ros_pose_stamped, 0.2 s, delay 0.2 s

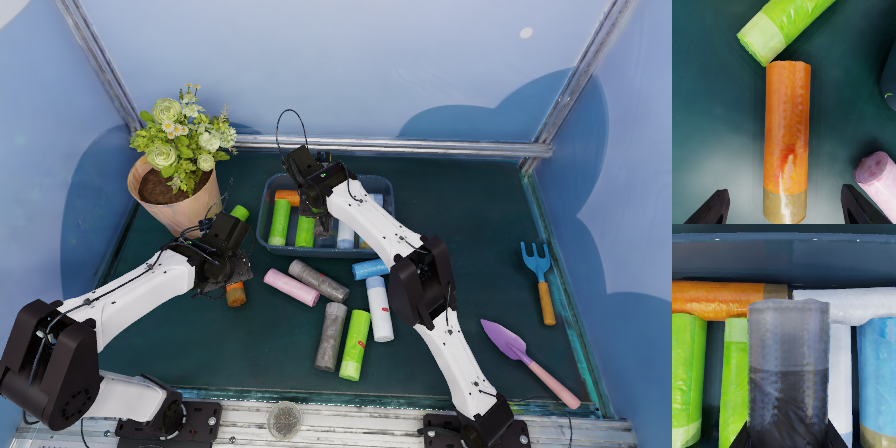R 460 20 129, 49 1 -87, 1 -100 -1, 37. L 292 235 90, 39 17 -91, 40 -92 0, 72. Camera -96 -42 870, 56 4 -82, 5 -100 -1
right_pose: {position: {x: 0.4601, y: 0.0199, z: 0.1286}, orientation: {x: -0.968, y: -0.003, z: -0.252, w: 0.007}}
right_gripper: {position: 0.0371}
left_pose: {position: {x: 0.2921, y: 0.2351, z: 0.0903}, orientation: {x: -0.955, y: -0.200, z: -0.213, w: 0.044}}
left_gripper: {position: 0.0716}

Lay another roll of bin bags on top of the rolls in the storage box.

right_pose: {position: {x: 0.4613, y: 0.0225, z: 0.0597}, orientation: {x: -0.976, y: -0.004, z: -0.217, w: 0.001}}
right_gripper: {position: 0.0260}
left_pose: {position: {x: 0.3160, y: 0.2437, z: 0.0295}, orientation: {x: -0.959, y: -0.185, z: -0.212, w: 0.042}}
left_gripper: {position: 0.0719}
